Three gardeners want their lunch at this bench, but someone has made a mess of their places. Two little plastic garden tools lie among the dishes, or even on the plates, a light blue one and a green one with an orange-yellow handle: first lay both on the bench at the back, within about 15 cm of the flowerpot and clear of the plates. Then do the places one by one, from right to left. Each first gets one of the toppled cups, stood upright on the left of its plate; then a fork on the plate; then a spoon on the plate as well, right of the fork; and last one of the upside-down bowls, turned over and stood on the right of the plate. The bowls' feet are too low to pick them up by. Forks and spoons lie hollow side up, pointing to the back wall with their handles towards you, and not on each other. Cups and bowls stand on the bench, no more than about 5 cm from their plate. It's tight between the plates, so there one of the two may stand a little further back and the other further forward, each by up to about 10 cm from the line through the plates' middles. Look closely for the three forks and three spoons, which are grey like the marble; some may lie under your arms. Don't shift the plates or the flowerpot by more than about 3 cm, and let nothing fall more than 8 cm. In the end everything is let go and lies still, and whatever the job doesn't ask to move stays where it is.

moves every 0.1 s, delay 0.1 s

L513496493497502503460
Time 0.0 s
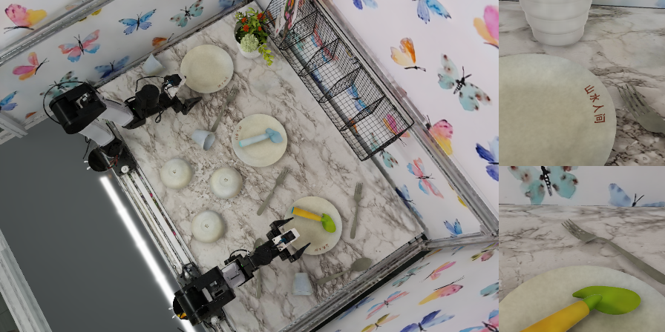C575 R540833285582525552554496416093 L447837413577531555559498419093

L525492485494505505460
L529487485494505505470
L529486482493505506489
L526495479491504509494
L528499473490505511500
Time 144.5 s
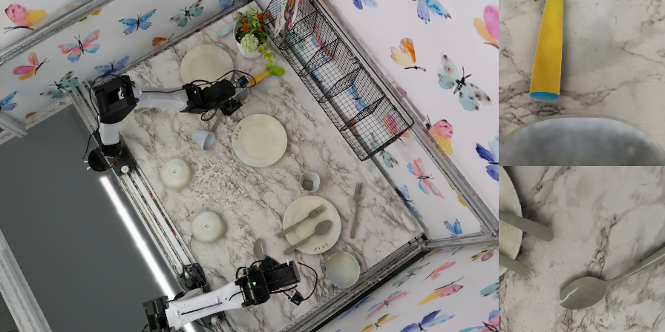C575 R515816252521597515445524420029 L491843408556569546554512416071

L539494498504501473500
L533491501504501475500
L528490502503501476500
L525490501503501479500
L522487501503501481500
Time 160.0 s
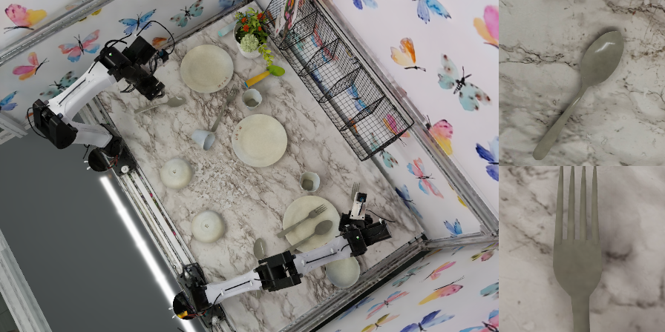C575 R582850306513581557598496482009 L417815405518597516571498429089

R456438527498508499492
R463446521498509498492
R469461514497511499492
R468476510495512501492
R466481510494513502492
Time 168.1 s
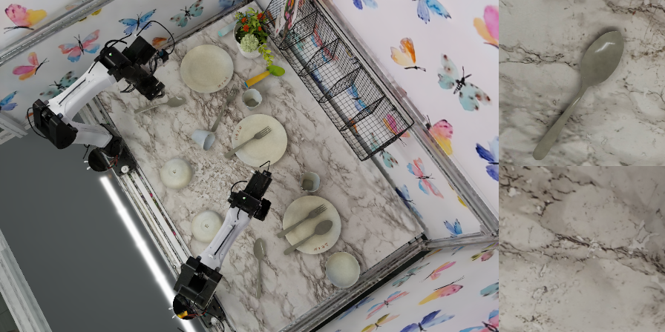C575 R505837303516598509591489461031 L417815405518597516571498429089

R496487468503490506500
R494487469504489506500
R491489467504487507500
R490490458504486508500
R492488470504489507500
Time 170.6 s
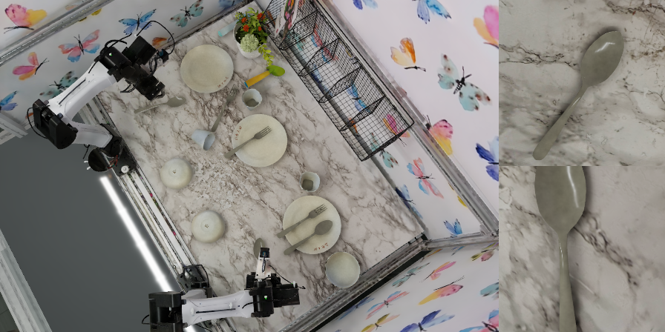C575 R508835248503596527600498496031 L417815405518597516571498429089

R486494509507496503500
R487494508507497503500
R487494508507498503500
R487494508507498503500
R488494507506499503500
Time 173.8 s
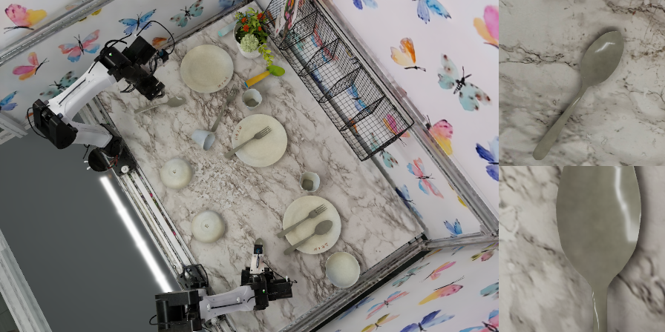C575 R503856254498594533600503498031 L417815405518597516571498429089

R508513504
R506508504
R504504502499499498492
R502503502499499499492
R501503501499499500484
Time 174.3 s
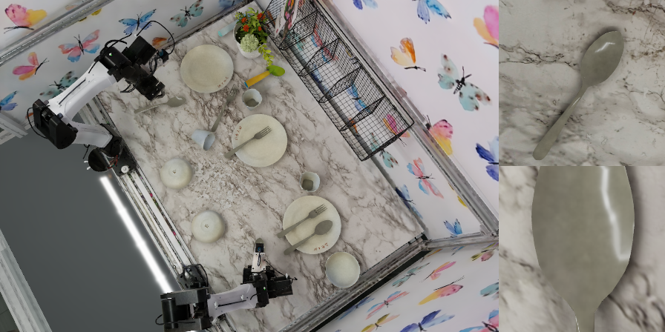C575 R505859255501594534600500497024 L417815405518597516571498429089

R500503501499499501485
R499503500499500501488
R500502500499500500491
R500501500500500500493
R500501500500500500495
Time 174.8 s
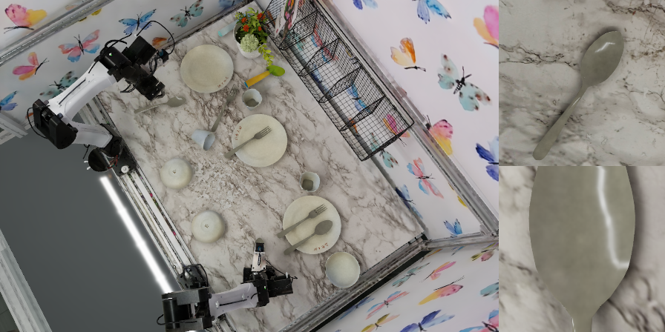C575 R505860256500594533600501498009 L417815405518597516571498429089

R500501499500500500495
R500493499
R500485499
R500469499
R501454500
R503459501
R498474501
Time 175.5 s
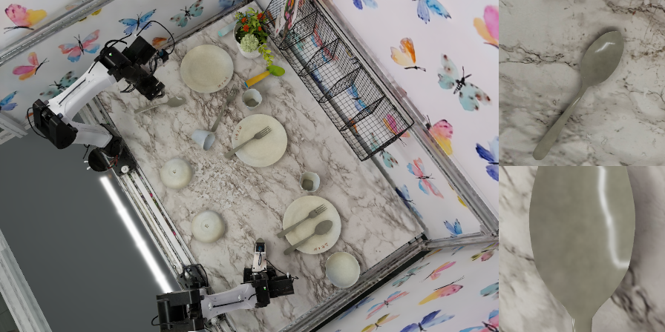C575 R507850256503594533600498497009 L417815405518597516571498429089

R492490500500500504492
R493494500500500503492
R497494501
R500494501
R501494502
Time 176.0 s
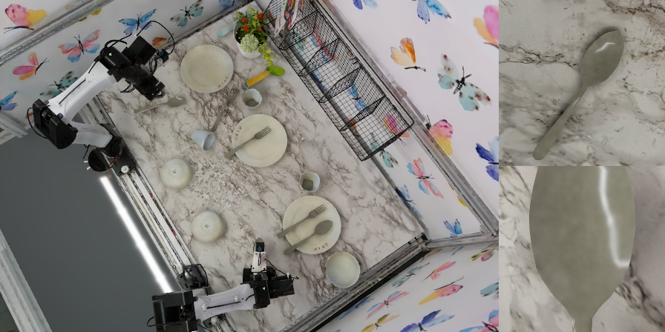C575 R505849255499595532600502497009 L417815405518597516571498429089

R503494502
R503495502
R502497501
hold
hold
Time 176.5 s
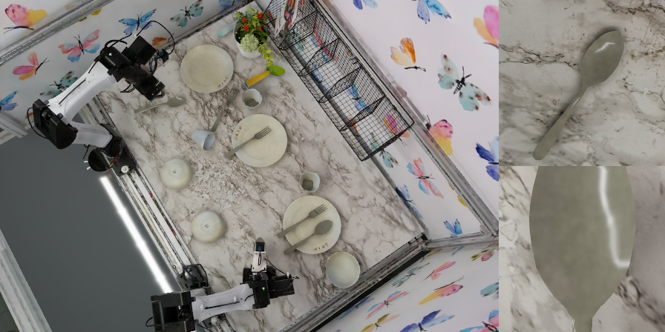C575 R505848256500595532600501497009 L417815405518597516571498429089

hold
R504495515499504502492
R507491528497509504492
R509491533496511505492
R510494532495516506492
R511496530494519506492
R514494533493520506492
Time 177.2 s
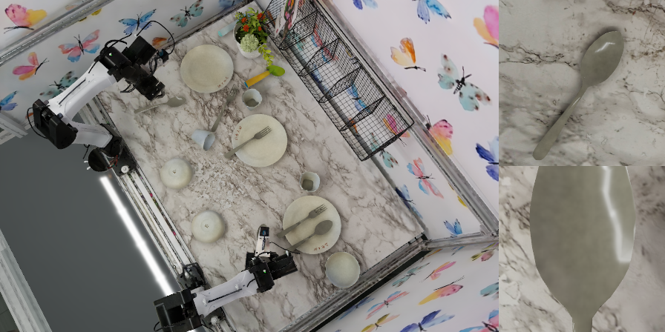C575 R508843269499595531599504490009 L417815405518597516571498429089

R513496524494517504492
R513498524495517503492
R512499526495517503492
R513498534495517503492
R513499527495514501492
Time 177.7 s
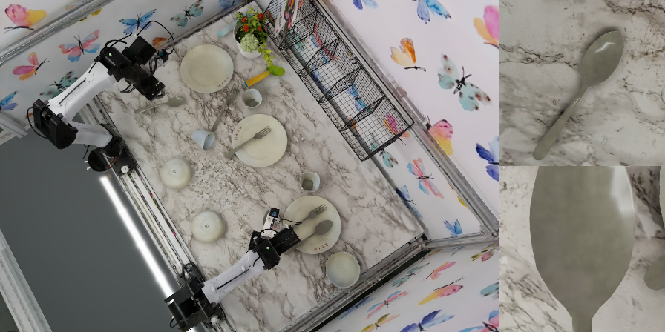C575 R511839283498596527596509474009 L417815405518597516571498429089

R512500526496515501492
R512500529496515500492
R513500537496515500492
R512501529496513500492
R510502528496513500492
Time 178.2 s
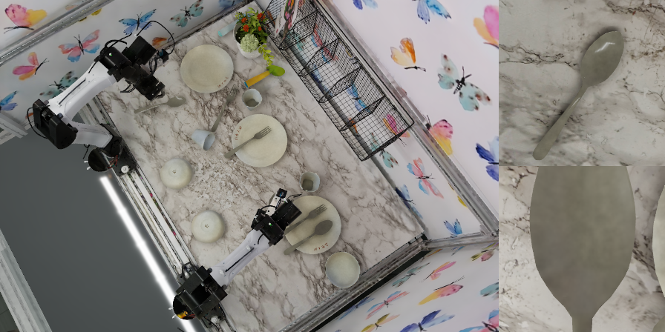C575 R514837298500597525592509462009 L417815405518597516571498429090

R509503530496514500492
R508503538497514499492
R507504530497512499492
R506505529497513499492
R505505531497513499492
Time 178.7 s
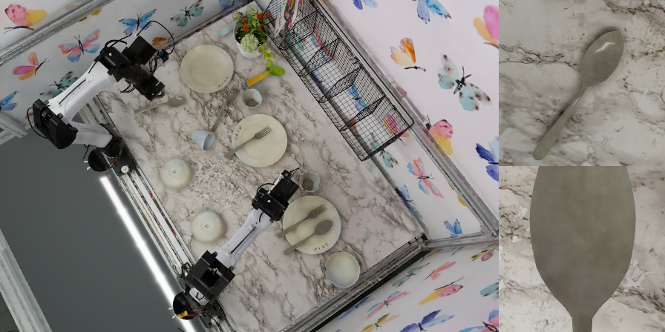C575 R515835312502597523585510449009 L417815405518597516571498429090

R504506539498514499492
R503507531498511498492
R502509529498512498492
R502509531498513498492
R501509540498514498492
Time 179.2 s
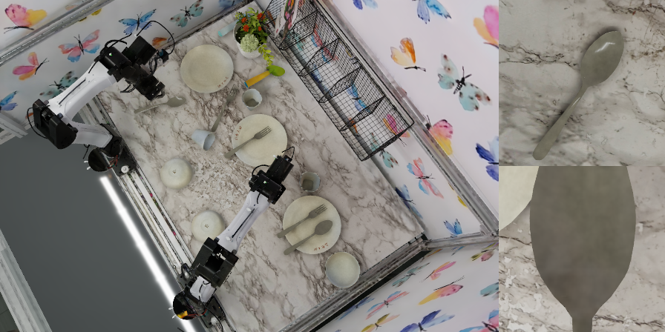C575 R513835325504597523580511440009 L417815405518597516571498429090

R501510531498511498492
R499513528498512498492
R499515528498514498492
R499516537499515497492
R499515530500512497492
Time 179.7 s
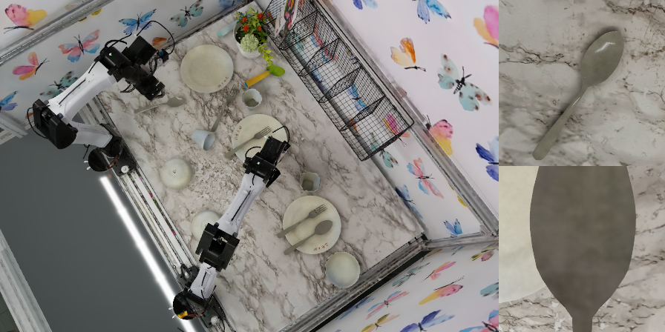C575 R510836341506597523572512431009 L417815405518597516571498429090

R498519528500513498492
R499521529500515497492
R501523538501517496492
R500522530501513497492
R502527522500512497492
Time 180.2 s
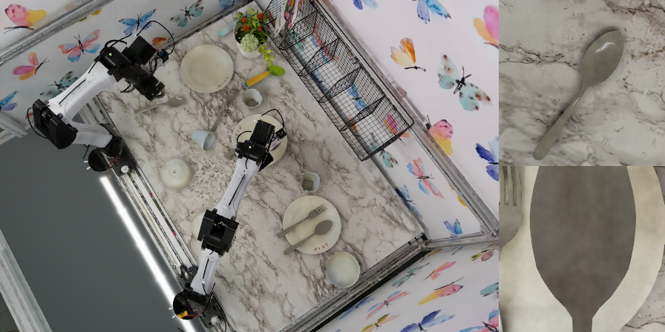C575 R505841354508597525562514423008 L417815405518597516571498429090

R507527515500512497492
R511527517501512496492
R513527517502511495492
R511521515502508495492
R510519512502505495492
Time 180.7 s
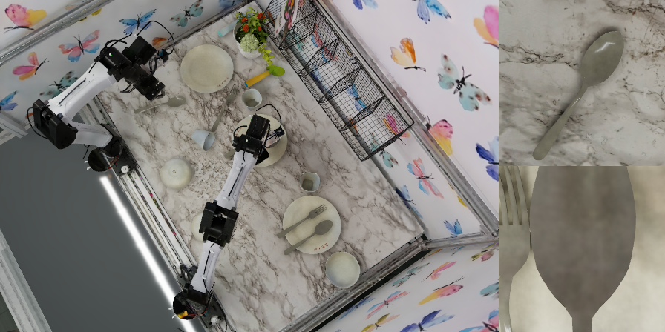C575 R505848358509597523553515416008 L417815405518597516571498429090

R510517510502504495492
R511518508502503495492
R510522505500502495492
R509525502499502495492
R509524501498502495492
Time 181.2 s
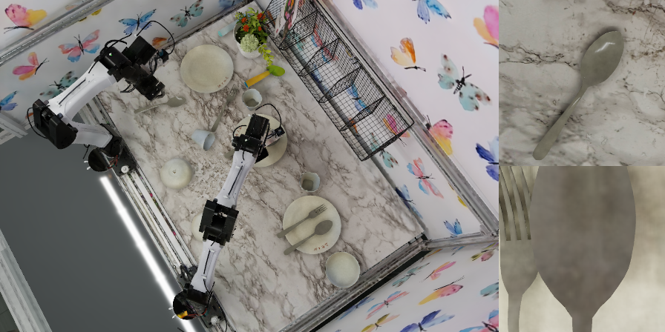C575 R505849360510596525551517416008 L417815405518597516571498429090

R509524501498502495492
R509521502499501495492
R508521502499501496516
R508520501498501496516
R508517501498501496514
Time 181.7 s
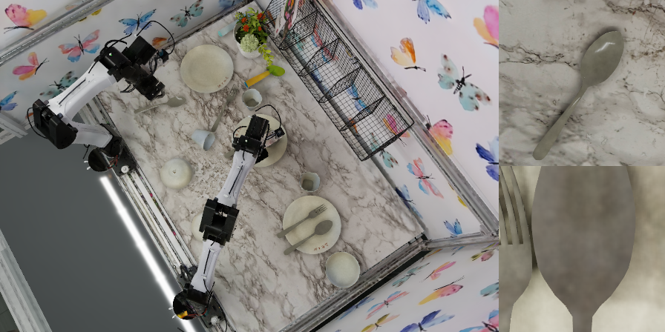C575 R505851360511596526551517416022 L417815405518597516571498429090

R508517500498501496500
R508517500498501496500
R506516500498501497500
R504513498498501498500
R502507498
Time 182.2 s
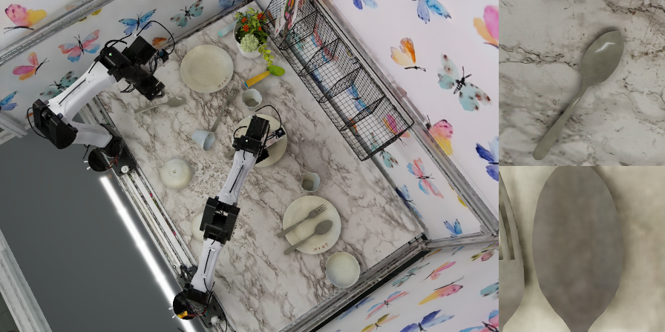C575 R507856360514596524550514415023 L417815405518597516571498429090

R501501499
hold
hold
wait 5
R499484497 L508505488498503498495
R497470494 L516510476496506495495
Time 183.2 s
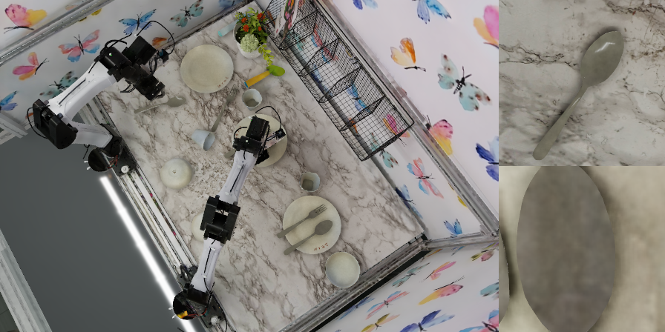C575 R507856360514596523550513415023 L417816405518597516571498429088

R497466494 L517511474495506494490
R495455487503501502540 L519511469493506492490
R493446481506502503540 L520510467492506491490
R491441475507502504540 L522512462491507490490
R488443472507503505530 L523512459489507490490
